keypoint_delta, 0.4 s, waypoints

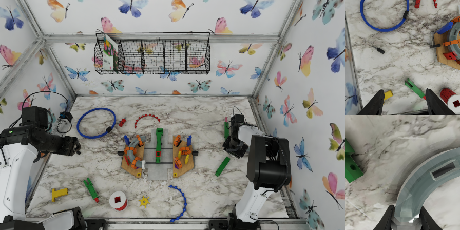R 302 859 453, 13 98 12, 79 -3 -62, 36. L -394 649 372, 7 91 42, 98 0 -18, 60. Camera 883, 0 78 63, 100 0 0

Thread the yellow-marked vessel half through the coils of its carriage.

R495503506526496493470500539 L499501501506499497498500500
